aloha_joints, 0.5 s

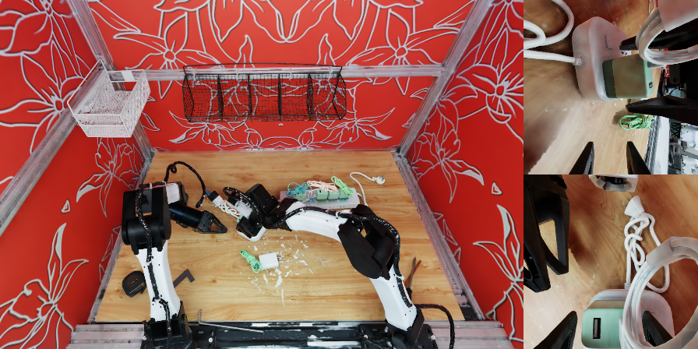R joints 51 126 91 -17 -6 -8, 350 133 61, 33 54 -78, 86 -51 1, 63. L joints 11 126 79 -71 55 50, 322 208 52, -14 -86 -50, -38 -42 82, 30. Camera -134 63 880, 65 1 -76, -1 -100 -1
[0.187, 2.200, 1.376, -1.234, 0.967, 0.876, 0.32, 0.887, 2.193, 1.588, -0.292, -0.113, -0.131, 0.67]

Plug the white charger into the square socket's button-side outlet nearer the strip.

[0.187, 2.200, 1.376, -1.234, 0.966, 0.876, 0.31, 0.884, 2.136, 1.565, -0.317, -0.108, -0.129, 0.68]
